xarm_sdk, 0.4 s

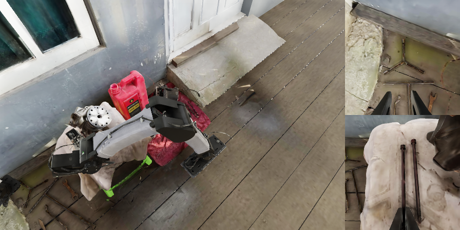R 280 58 324, 63 1 -78, 2 -100 1, 5. L 449 408 181, 45 17 -88, 34 -94 -1, 29. Camera -120 -17 1014, 39 -34 -85, -66 -75 -1
right.set_servo_cartesian([279.6, 58.0, 324.1, 179.6, -38.7, 1.4])
right.set_gripper_position(50)
left.set_servo_cartesian([448.6, 407.6, 180.6, -179.6, -28.7, 20.0])
left.set_gripper_position(272)

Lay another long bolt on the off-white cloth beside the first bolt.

right.set_servo_cartesian([286.4, 52.2, 321.8, 178.7, -39.2, 1.3])
right.set_gripper_position(0)
left.set_servo_cartesian([448.5, 407.8, 180.6, -179.5, -28.8, 20.0])
left.set_gripper_position(277)
